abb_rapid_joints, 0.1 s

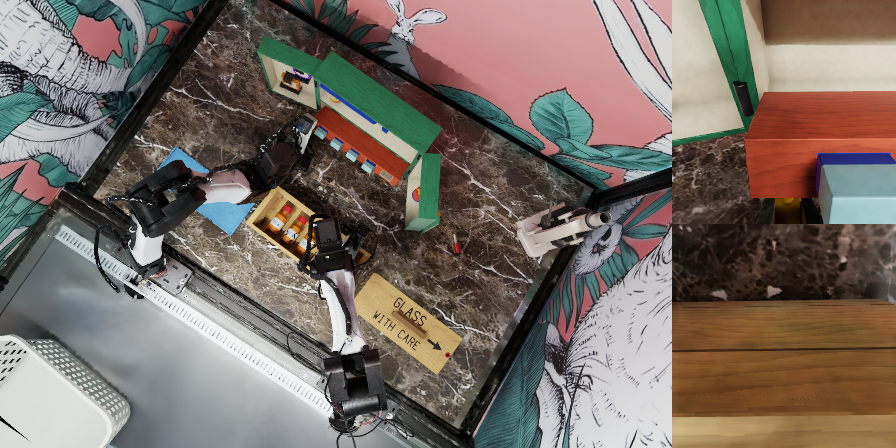R joints 43 103 65 -49 3 48, 244 -91 33, 8 0 -100, -10 -100 -1, 37. L joints -24 119 55 37 -19 -9, 489 137 45, 89 -6 -46, -7 -100 0, 14. Camera 203 -116 1229, 10 7 -99, 53 -85 0
T_ROB_R: MoveAbsJ [43.2,102.7,65.1,-48.7,2.6,48.2], vmax, fine, tool0;
T_ROB_R: g_MoveTo 37.2;
T_ROB_L: MoveAbsJ [-24.1,118.7,54.7,36.6,-18.9,-8.8], vmax, fine, tool0;
T_ROB_L: g_MoveTo 14.0;

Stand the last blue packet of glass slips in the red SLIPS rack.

T_ROB_R: MoveAbsJ [42.7,104.3,65.3,-47.6,2.5,47.5], vmax, fine, tool0;
T_ROB_L: MoveAbsJ [-23.6,120.1,55.4,36.1,-18.3,-8.8], vmax, fine, tool0;
T_ROB_L: g_MoveTo 0.0;
